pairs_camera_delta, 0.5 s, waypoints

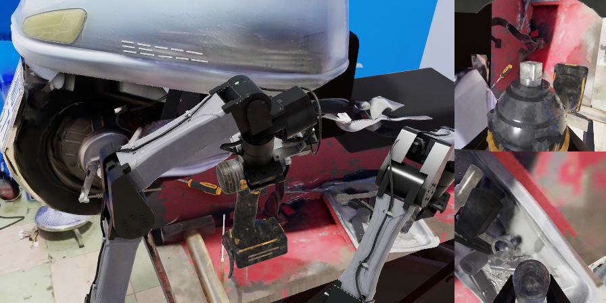R 466 155 1250, -19 66 72, 83 50 -25, 32. L 58 36 977, 5 37 93, 32 87 -37, 66. Camera 884, 0 -83 -56

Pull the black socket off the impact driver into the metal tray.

R: position x=-4 y=+14 z=-3 rotation rx=-3.5 ry=-0.8 rz=-0.3 grip=-32 | L: position x=+21 y=-23 z=-1 rotation rx=+4.6 ry=+4.2 rz=-6.9 grip=-41
